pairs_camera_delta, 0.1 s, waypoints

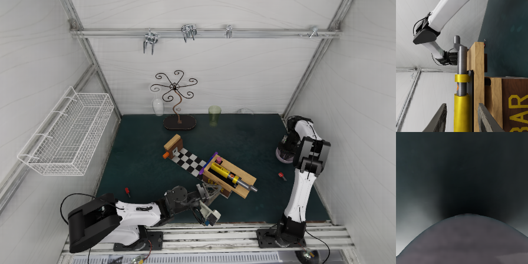R 488 149 1010, -9 81 58, 96 23 -18, 19. L 82 242 730, 92 -22 32, -7 72 69, 37. Camera 887, 1 -65 -76

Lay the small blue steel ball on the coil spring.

R: position x=+3 y=-3 z=+9 rotation rx=+3.3 ry=+0.5 rz=-0.8 grip=+1 | L: position x=-1 y=+0 z=+0 rotation rx=+0.2 ry=-0.4 rz=+0.1 grip=+1
